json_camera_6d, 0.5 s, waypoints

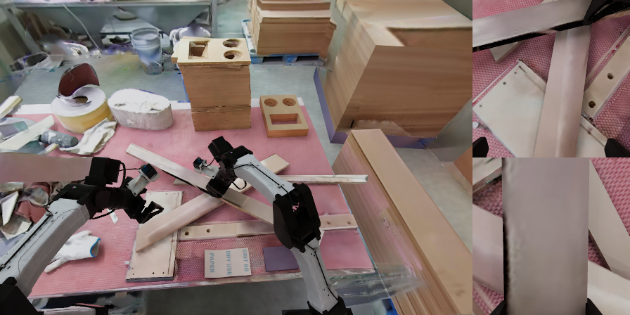R -75 114 912, -35 48 81, 47 -66 59, 56. L -267 134 773, 44 19 88, 70 54 -47, 95. Camera 858, 3 -65 -76
{"right": {"position": [-0.075, 0.114, 0.912], "rotation": [-0.812, -0.584, -0.004, 0.470, -0.657, 0.589], "gripper": 0.056}, "left": {"position": [-0.267, 0.134, 0.773], "rotation": [0.566, -0.818, -0.102, 0.699, 0.542, -0.466], "gripper": 0.095}}

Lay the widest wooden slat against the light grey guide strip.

{"right": {"position": [0.042, 0.056, 0.883], "rotation": [-0.810, -0.572, -0.126, 0.434, -0.731, 0.527], "gripper": 0.014}, "left": {"position": [-0.257, 0.133, 0.781], "rotation": [0.570, -0.813, -0.119, 0.691, 0.553, -0.465], "gripper": 0.095}}
